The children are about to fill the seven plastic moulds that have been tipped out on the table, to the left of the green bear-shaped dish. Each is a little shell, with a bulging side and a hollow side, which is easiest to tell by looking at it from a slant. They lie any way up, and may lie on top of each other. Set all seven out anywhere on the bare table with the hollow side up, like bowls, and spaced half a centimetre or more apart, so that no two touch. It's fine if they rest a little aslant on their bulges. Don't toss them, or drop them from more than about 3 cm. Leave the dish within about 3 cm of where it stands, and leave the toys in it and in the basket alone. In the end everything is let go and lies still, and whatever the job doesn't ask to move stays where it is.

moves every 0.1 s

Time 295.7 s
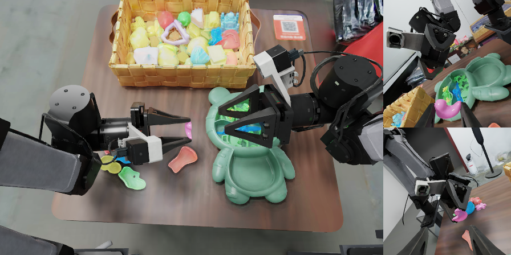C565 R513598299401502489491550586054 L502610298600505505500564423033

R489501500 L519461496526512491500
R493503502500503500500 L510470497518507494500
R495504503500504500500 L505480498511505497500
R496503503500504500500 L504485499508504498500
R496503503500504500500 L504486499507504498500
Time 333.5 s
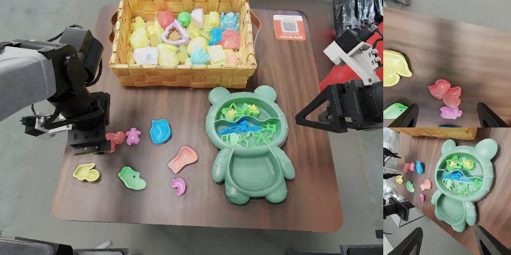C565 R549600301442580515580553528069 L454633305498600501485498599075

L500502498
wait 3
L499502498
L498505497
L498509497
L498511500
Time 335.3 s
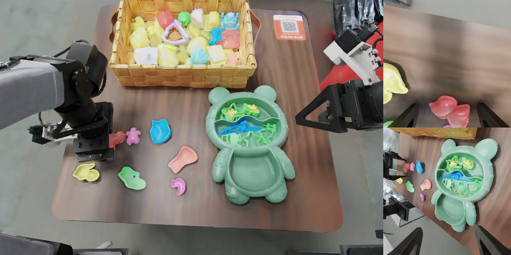C565 R549600301442580515580553528069 L454640304498600500485500599075

L499507502
L499507502
L499507501
L499508501
L499508500
L498508500
L498508499
L498508498
L498507498500500501495
L498507498500500501495
L498507498500500501490
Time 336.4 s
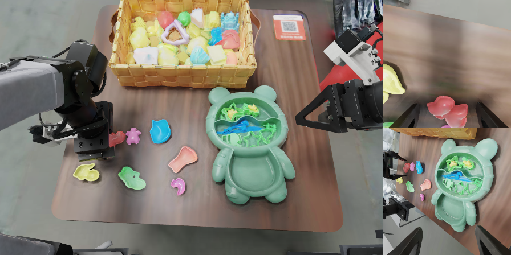C565 R549600301442580515580553528069 L454641304498600501484498599071

L498507498499500501490
L498507496499500501490
L499507495498501500490
L498507495498501501490
L498507495498501501490
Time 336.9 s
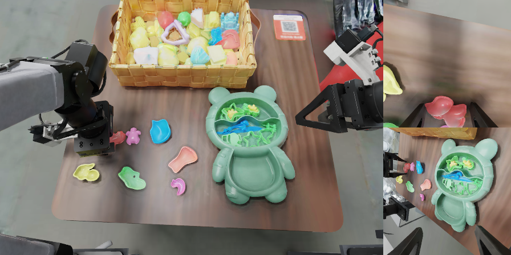C565 R549600301442580515580553528069 L454641305498600502484498599055

L498507496498501501490
L498507496498501501490
L498507496498501501490
L498507496498501501490
L498507496498501501495
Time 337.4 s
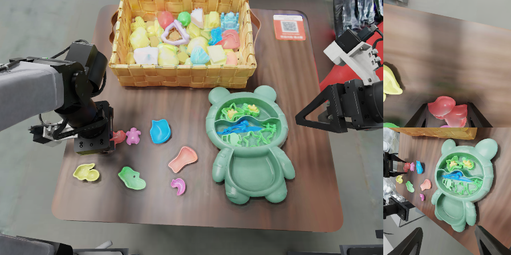C565 R549600301442580515580553528069 L454641305498600502484497599049

L498507496498501501495
L498507496498501501495
L498508496498501501505
L498508496
L498509496
L500500500500500500500
hold
L500499500
L500498500
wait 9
R498500500501499501500 L500496500
R496500500503497502500 L500493500
R494500500506495503500 L500490500
R492500501508493504500 L500488500
R490498501512491506500 L500486500
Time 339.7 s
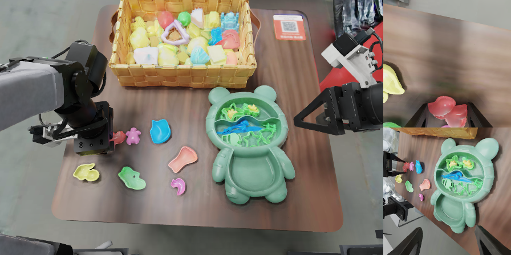C565 R548602301441579515579553529069 L454641304498600502484498599049

R488494502515489507500 L500485501
R487493502518486509500 L500484503
R485492503520485510500 L500484504
R484492503521484510500 L500483504
R484491504522484510500 L500483504
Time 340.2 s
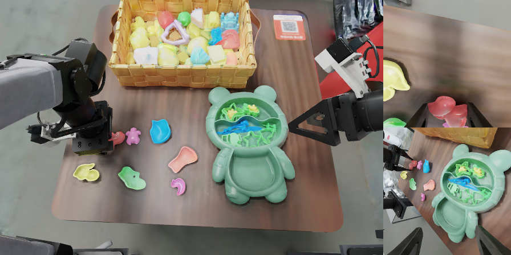C565 R545603300433572518570554547069 L454639304498600500484500599049

R484489505524483510500 L500482504
R485488504525483510500 L500482504
R486488504525483511500 L500479504
R486487504525484511500 L500476504
R486487504526484510506 L502470503503501499500
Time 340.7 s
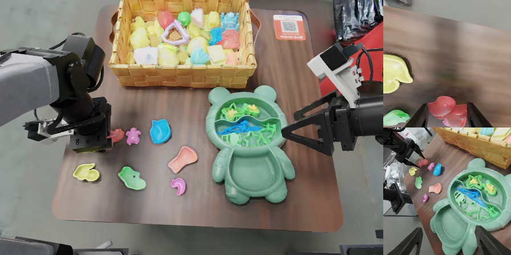C565 R541603300423561520555547568070 L454636304498600500484499599049

R487487505526484510506 L503465502503502499500
R487486505527484510506 L508463501506507495500
R488486505527484510500 L512464499509512491500
R489488504527485510500 L517467498513518488500
R489489504526485510500 L520470498516523486500
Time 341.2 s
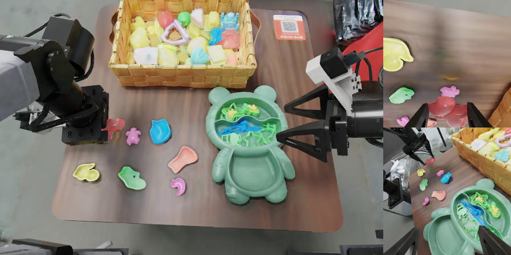C565 R538602299415548520539533586077 L458624305506599511493489599049

R490491504526486509505 L522476496519528485500
R490491504526486509505 L524480497522531485500
R490492504526486509505 L525480503526533485500
R490492503526486509500 L526478508530533484500
R490492503526487509500 L525477512533533485500
